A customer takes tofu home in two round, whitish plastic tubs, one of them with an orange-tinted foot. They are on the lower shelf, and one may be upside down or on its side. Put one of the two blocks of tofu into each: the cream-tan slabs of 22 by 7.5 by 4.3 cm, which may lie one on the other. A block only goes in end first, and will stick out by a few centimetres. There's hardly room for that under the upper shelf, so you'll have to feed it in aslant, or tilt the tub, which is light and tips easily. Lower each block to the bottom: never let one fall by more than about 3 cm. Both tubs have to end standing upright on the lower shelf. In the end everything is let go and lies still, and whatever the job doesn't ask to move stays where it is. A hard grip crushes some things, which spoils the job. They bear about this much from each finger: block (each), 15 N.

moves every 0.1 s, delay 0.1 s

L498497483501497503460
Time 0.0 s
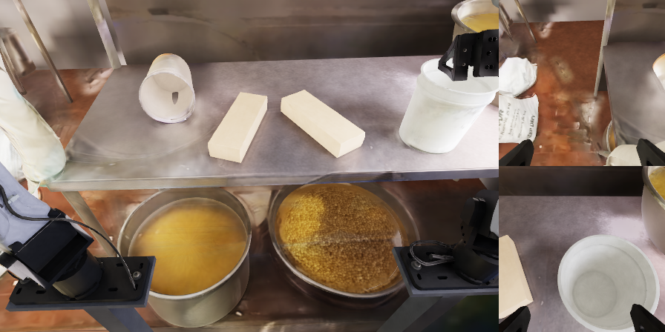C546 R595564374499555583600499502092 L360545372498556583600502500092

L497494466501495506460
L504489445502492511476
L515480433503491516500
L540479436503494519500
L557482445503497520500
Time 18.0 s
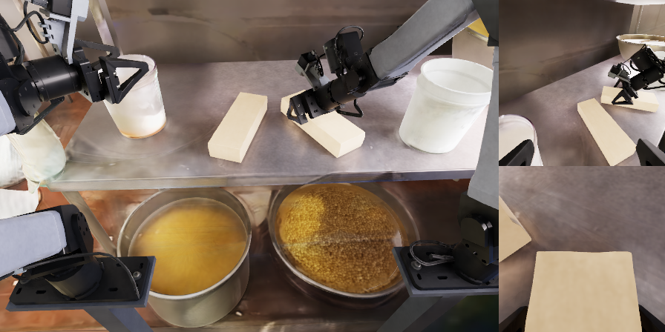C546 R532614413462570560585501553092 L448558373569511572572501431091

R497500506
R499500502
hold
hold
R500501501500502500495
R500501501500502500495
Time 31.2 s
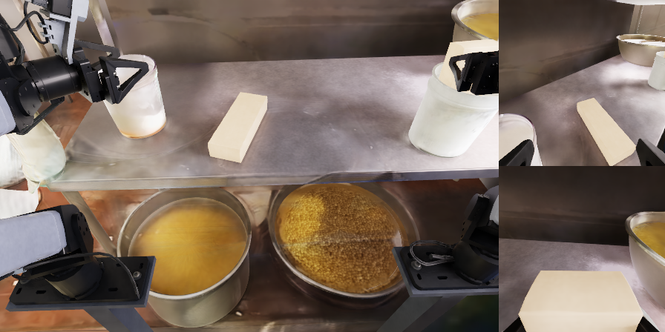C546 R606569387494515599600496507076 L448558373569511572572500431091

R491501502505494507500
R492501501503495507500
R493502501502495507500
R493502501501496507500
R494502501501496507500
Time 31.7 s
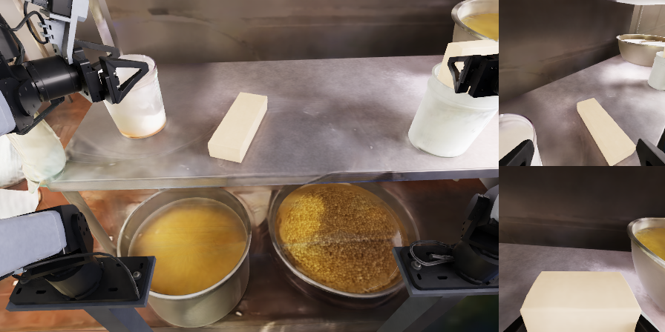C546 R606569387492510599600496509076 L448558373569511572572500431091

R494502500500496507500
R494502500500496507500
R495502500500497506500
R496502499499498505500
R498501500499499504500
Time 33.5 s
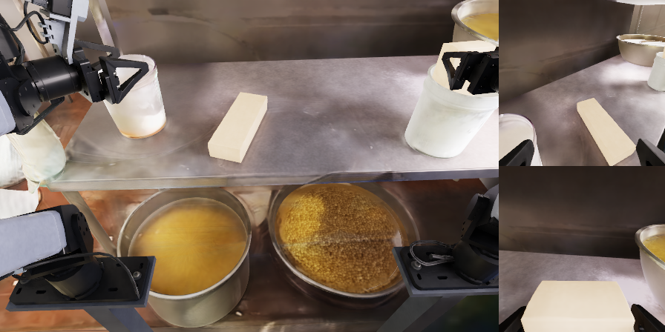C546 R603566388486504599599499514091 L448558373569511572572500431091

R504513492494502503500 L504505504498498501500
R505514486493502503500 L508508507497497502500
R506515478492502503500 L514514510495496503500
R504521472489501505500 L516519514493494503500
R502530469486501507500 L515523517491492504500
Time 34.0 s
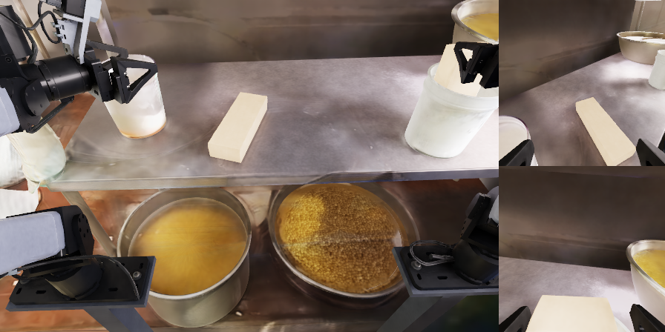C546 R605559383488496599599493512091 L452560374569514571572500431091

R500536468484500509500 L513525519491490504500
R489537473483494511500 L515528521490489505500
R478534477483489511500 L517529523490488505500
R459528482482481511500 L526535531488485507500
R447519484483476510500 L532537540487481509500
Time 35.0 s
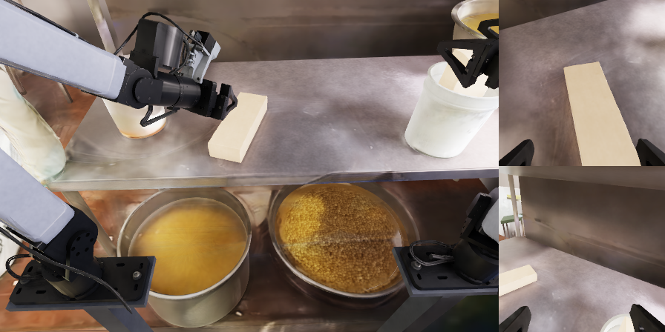C546 R582551370450502586586489550091 L483592394545556570585496448091

R479527505486478505500 L526530537491480507500
R486523502488482504500 L516529525490483506500
R488520498490484504500 L510528517490485506500
R491517495491489504500 L502521507493490505500
R491517493490493505500 L497515501495493504500
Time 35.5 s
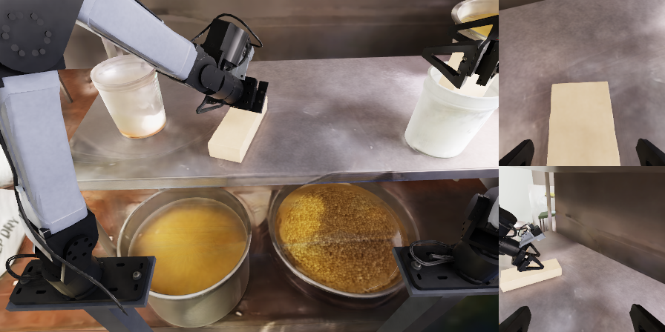C546 R578554374431506572572493569091 L496601407528565571593499464091

R492517493489496506500 L494511497497495503500
R494517495488497506500 L496508498498496502500
R495517495488498506500 L498507499498497501500
R495517496488498506500 L498507498
R495516496488499506500 L499506498
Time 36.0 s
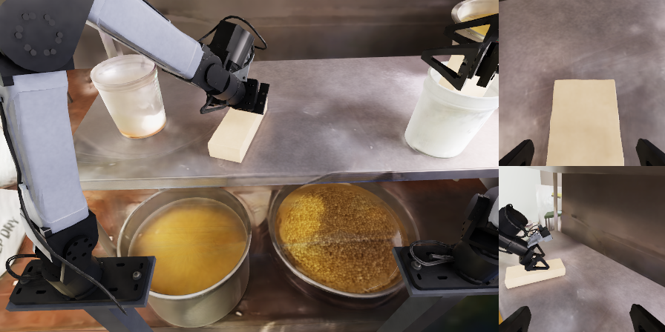C546 R577555373428506569569491572091 L495603407523567570595500468091

R496514496489499506500 L499504499
R497512496490500506500 L500502499
R498510497491500505500
R498508497492500504500
R499507498493500504500
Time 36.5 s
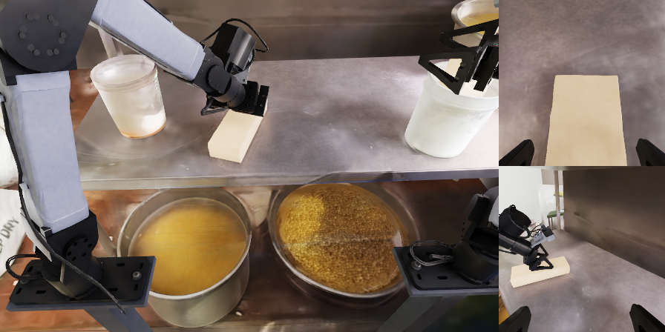C546 R576557372427507568568496573091 L495604407522568569595500469091

R499505499495500503500
R500504499496500502500
R500504499497500502500
R500504499497500502500
R500503499
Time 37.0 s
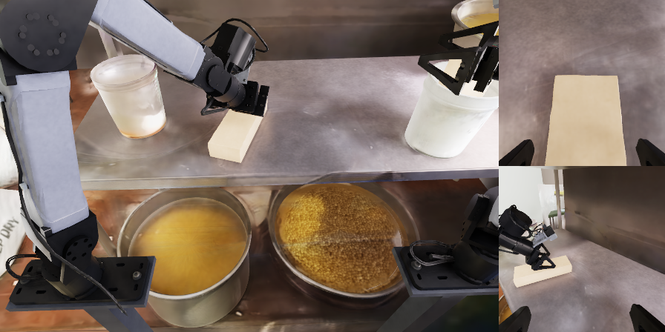C546 R576557372427508568568498573091 L495604407522568569595500469091

R500503499
R500503499
R500503500
R500503499
R500502499
R500502499
R500503500
R500503500
R500502500
R500502500 L502508507
R500502500 L505516514500501500500
R500502500 L506522520
R500502500 L506522522
R500503500 L507514522503502498500
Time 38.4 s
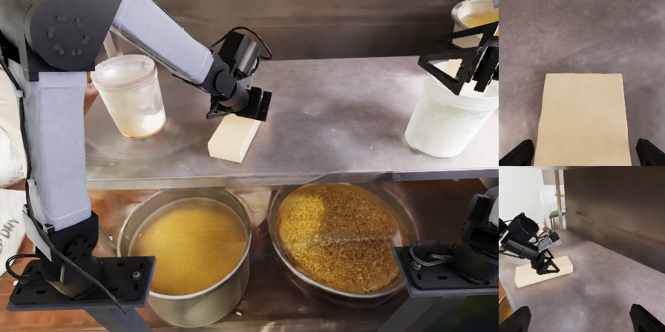C546 R575557372427508567568499574091 L496611409520571567595502469091

R500503500 L506508524504502497500
R500503500 L504501519505502497500
R500503500 L503497514504502497500
R500503500 L501496508503502497500
R500503500 L501497507503502497500
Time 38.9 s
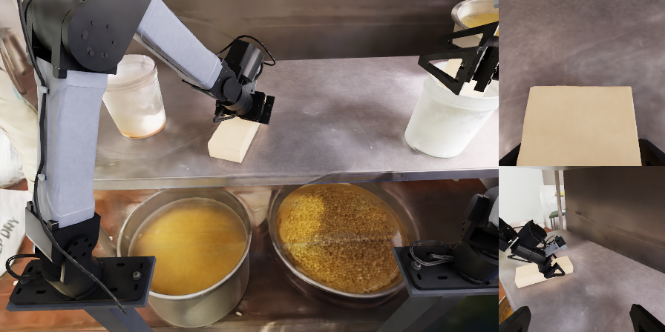C546 R575557372427508567568499574091 L498615413521570568595502469091

R500503500 L501497507502502497500
R500503500 L500497507502502498500
R500503500 L499499505
R500502500 L500499503
R500503500 L502499501
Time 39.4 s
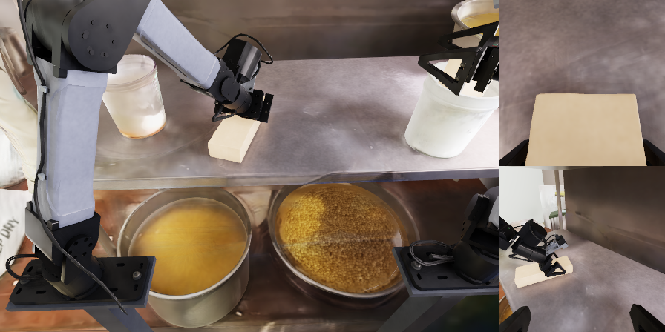C546 R575557372427508567568499574091 L498614415522569569595502469091

R500502500
R500502500
R500502500
R500502500
R500502500 L500501500500500500495
R500502500 L500501500500500500495
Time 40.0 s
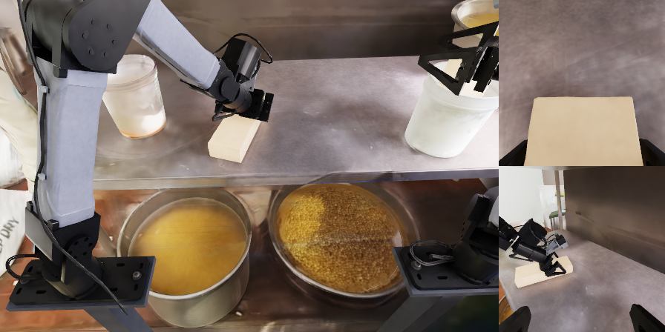C546 R575557372427508567568499574091 L498614415523568569595501468091

R500502500 L500501500500500500494
R500502500 L500501500500500500494
R500502500 L500500500500500500494
R500503500 L500500500500500500494
R500502500 L499500500500500500494
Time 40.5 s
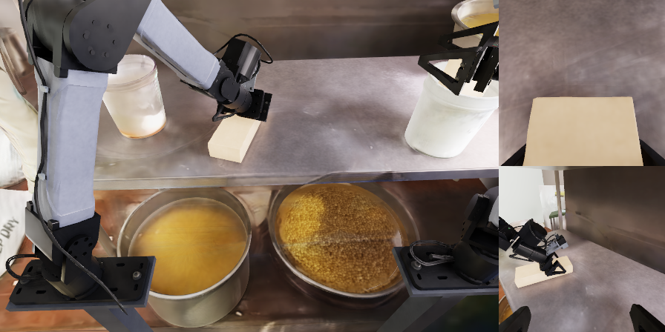C546 R575557372427508567568499574091 L498614415523568569595501468081

R500502500 L499500499500500500494
R500502500 L499501499500500500494
R500502500 L500501499500500501494
R500502500 L500501498500501501494
R500502500 L500501498500501502495
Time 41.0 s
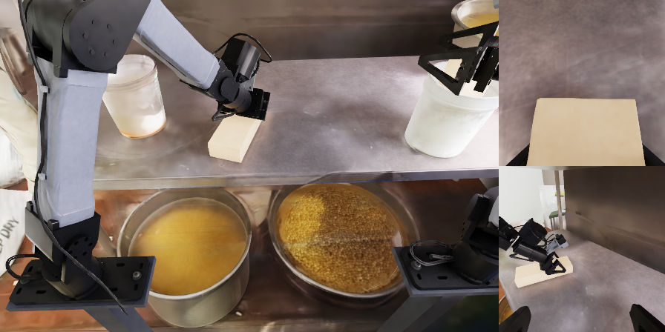C546 R575557372427508567568499574091 L498614416523568570595500469076

R500502500 L500501498500501501495
R500502500 L500492497504501500507
R500502500 L500483496507501499500
R500502500 L499470495514501497500
R500502500 L497458494519501496500
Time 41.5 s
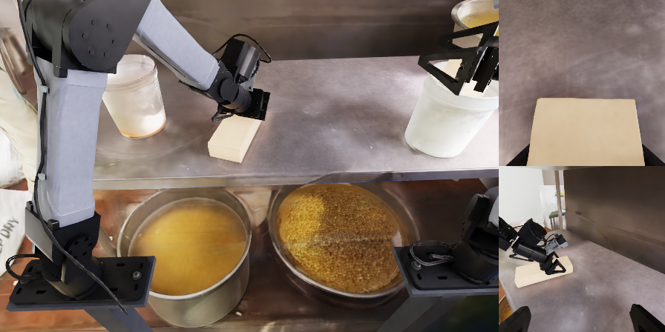C546 R575557372427508567568499574091 L498613416524566571595499469076

R500502500 L496446491524500495500
R500502500 L497436492528499494500
R500502500 L498427492532498492500
R500502500 L498418493535498490500
R500502500 L497412489534497489500
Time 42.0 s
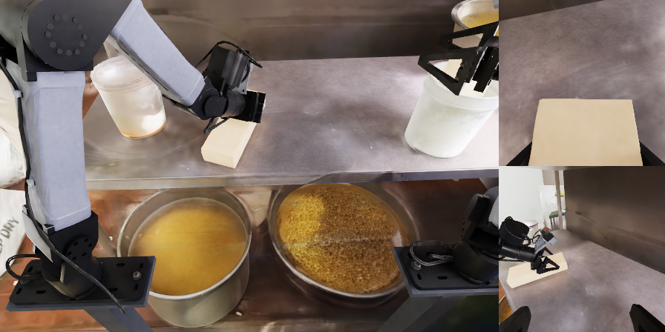C546 R575557372427508567568499574091 L496606409529552580594501465076

R500502500 L495407486533497488500
R500502500 L493403481528496488500
R500502500 L492398479525496487500
R500502500 L491396476522496487500
R500502500 L489401474519495487500
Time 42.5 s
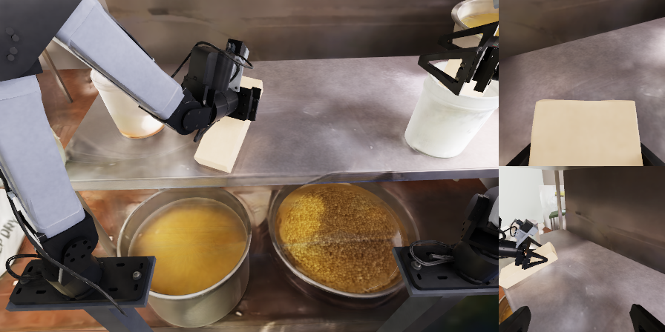C546 R575557372427508567568499574091 L494591400532537587593507463076

R500502500 L488408477515494488500
R500502500 L487415481513494489500
R500502500 L488421487511494490500
R500502500 L490422493511494490500
R500502500 L493426499512494488500
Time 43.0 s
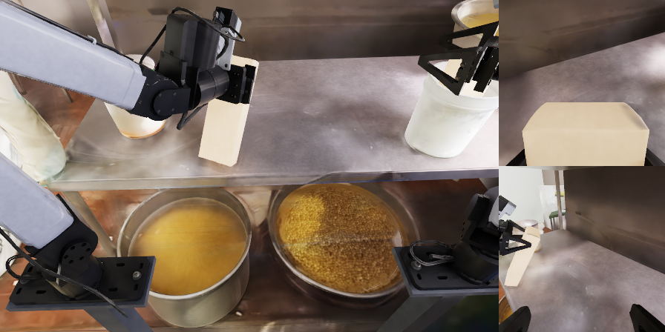C546 R575557372427508567568499574091 L491575390533533588592508463076

R500502500 L496428503514494487500
R500502500 L497430504516495485500
R500502500 L498430505516495484500
R500502500 L498430505517495484500
R500502500 L498430505517495484500
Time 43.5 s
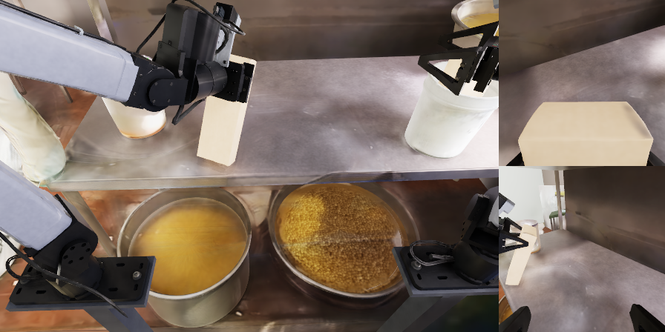C546 R575557372427508567568499574091 L490574389531537587592510463076

R500502500 L499433505516495484500
R500502500 L500442504514496485500
R500502500 L501458503511498488500
R500502500 L502477502507499492500
R500502500 L503491502504500495500
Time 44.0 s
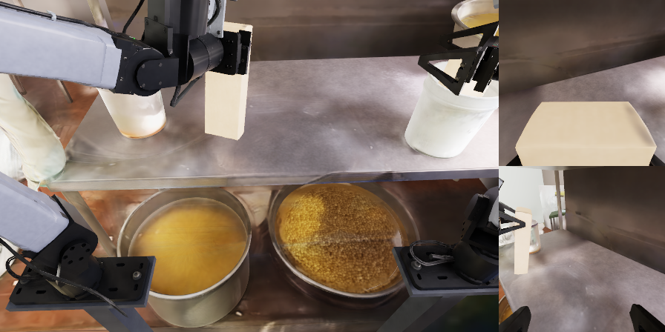C546 R575557372427508567568499574091 L489559390530524592595504468076

R500502500 L503496502502501497500
R500502500 L503497501502501497500
R500502500 L503499501
R500502500 L503501501
R500502500 L502504500
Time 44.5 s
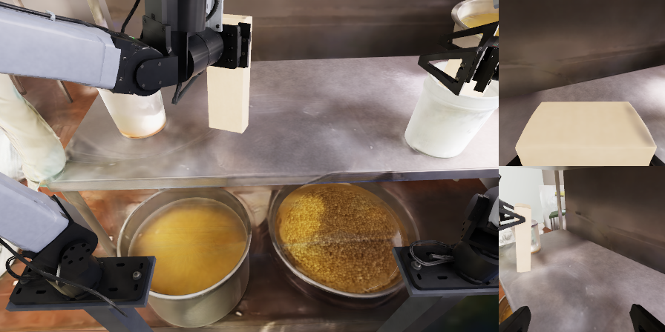C546 R575557372427508567568499574091 L489556391530519593595501469076

R500502500 L502506500
R500502500 L502506500
R500502500 L502506500
R500502500 L502506500
R500502500 L501506500
R500502500 L501506500
R500502500 L501504500
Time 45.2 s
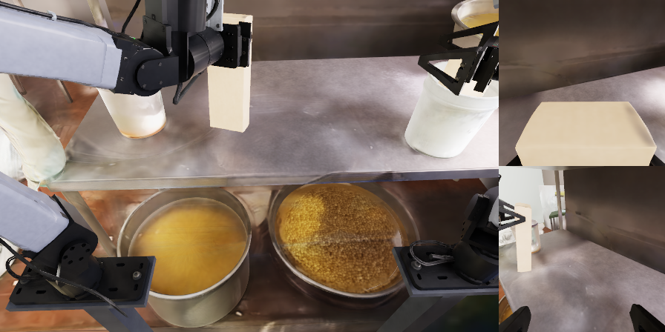C546 R575557372427508567568499574091 L490556391530519593595501469076

R500502500 L501504499
R500502500 L501503499
R500502500 L500503499
R500502500 L500503499
R500502500 L494505499502499505500
R500502500 L488508499504496510500
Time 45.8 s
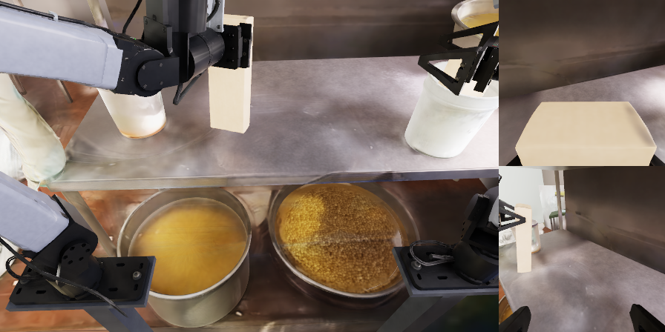C546 R575557372427508567568499574091 L490556391531519593595501468076

R500502500 L483508495507494516500
R500502500 L478505493509491522500
R500502500 L478497489512489525500
R500502500 L478489485513488527500
R500502500 L479481482514487528500
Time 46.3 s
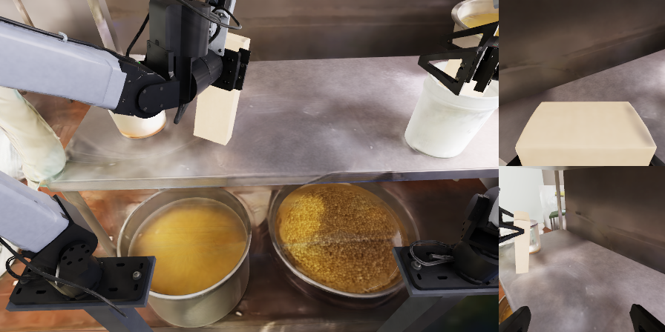C546 R575557372427508567568499574091 L487563388525520595593522471076

R500502500 L478477479514486529500
R500502500 L478475478513486530500
R500502500 L478479477512485533500
R500502500 L479482477509485535500
R500502500 L480485476507485537500
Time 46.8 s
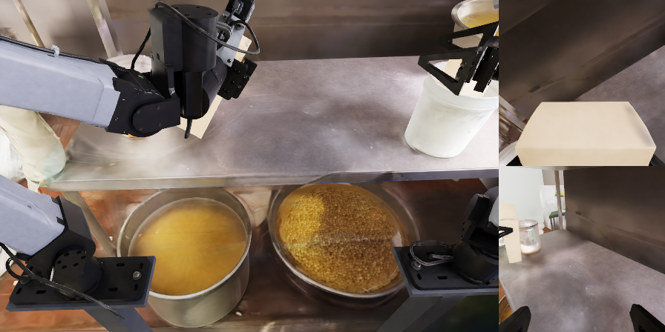C546 R575557372427508567568499574091 L487557379515509598584552483076

R500502500 L482486477505486539500
R500502500 L483486479504487541500
R500502500 L484486483502487543500
R500502500 L486486487500487544500
R500502500 L487485498499489545500
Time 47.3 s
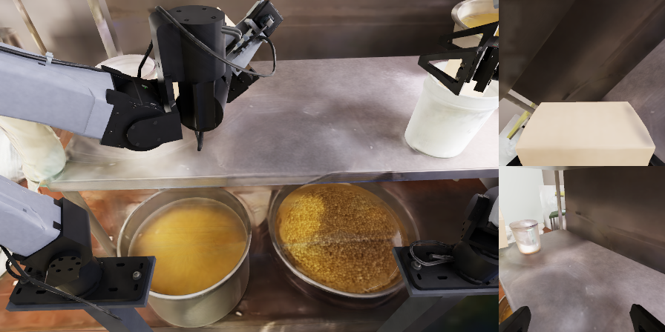C546 R575557372427508567568499574091 L487551371505502600563578495076

R500502500 L489483507498492545500
R500502500 L487489526497496543500
R500502500 L486497543497500540500
R500502500 L485506555496504534500
R500502500 L494513557495510529500
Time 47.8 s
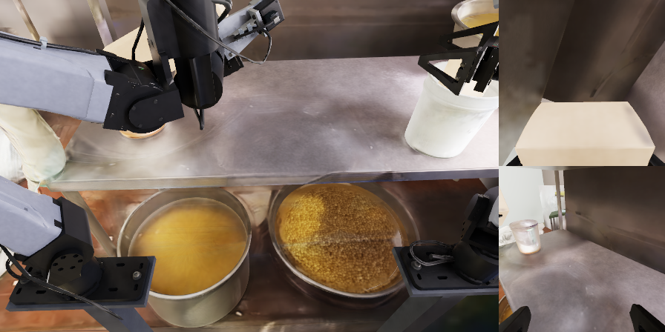C546 R575557372427508567568499574091 L481545378496498600536593504076

R500502500 L504515551495515523500
R500502500 L508512546495517518500
R500502500 L509506538497515514500
R500502500 L508500532499513511500
R500502500 L509495520500510509500
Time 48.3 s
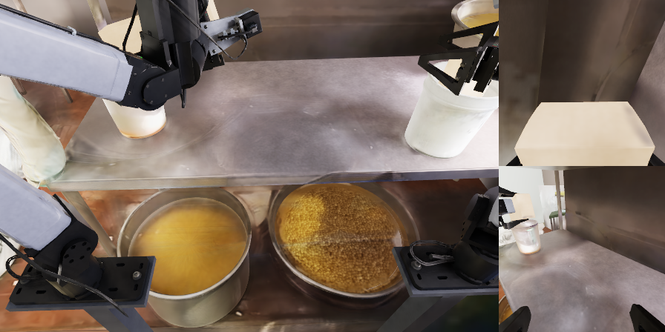C546 R575557372427508567568499574091 L476552397505503600522597496076

R500502500 L508491511501507508500
R500502500 L507487506502504507500
R500502500 L504486505502502507500
R500502500 L501486505502501507500
R500502500 L501486505502500507500
